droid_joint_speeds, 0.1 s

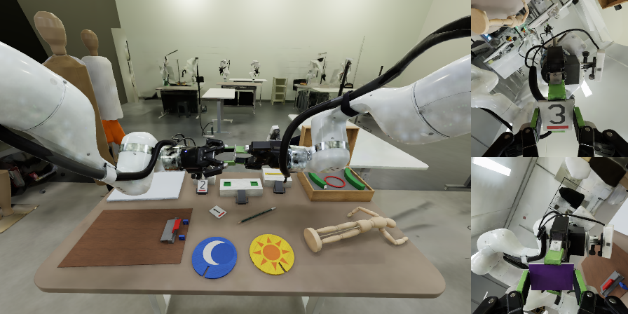R joints 10 4 8 -129 103 97 -73, 462 3 273, -7 99 8, 50 11 -86, 59. L joints -35 2 20 -131 -103 95 -13, 462 15 271, -4 -99 9, 86 1 51, 43. Camera -87 5 555, 89 0 -46, 1 -100 1

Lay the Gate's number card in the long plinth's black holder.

[0.00, 0.01, 0.01, -0.02, 0.08, -0.06, -0.04, 0.08, 0.00, 0.01, 0.00, 0.01, 0.00, 0.01, 0.00, 0.96]
